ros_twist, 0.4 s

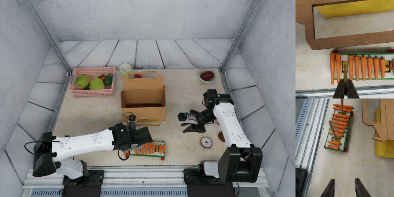R 189 -199 192, -8 64 -77, 99 12 -1, 30. L 151 54 148, 41 -1 -91, -8 -100 -2, 7. Camera -140 -36 950, 55 1 -83, 0 -100 -2

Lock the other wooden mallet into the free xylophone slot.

right_twist: {linear: {x: -0.032, y: 0.098, z: 0.020}, angular: {x: -0.05, y: -0.01, z: 0.37}}
right_gripper: {position: 0.030}
left_twist: {linear: {x: -0.002, y: 0.001, z: 0.005}, angular: {x: -0.01, y: 0.00, z: -0.01}}
left_gripper: {position: 0.026}
